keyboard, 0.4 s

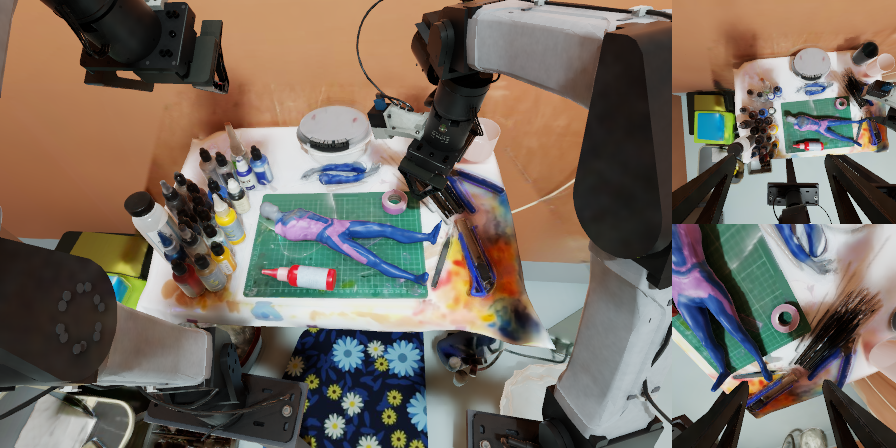R 106 460 417, -12 99 8, 54 0 84, 77. L -195 250 392, 8 89 45, 99 -1 -16, 92. Camera 569, -7 81 59, 100 9 0

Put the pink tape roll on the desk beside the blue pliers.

R> a17 f16 w11 k1 q5 l1 x1
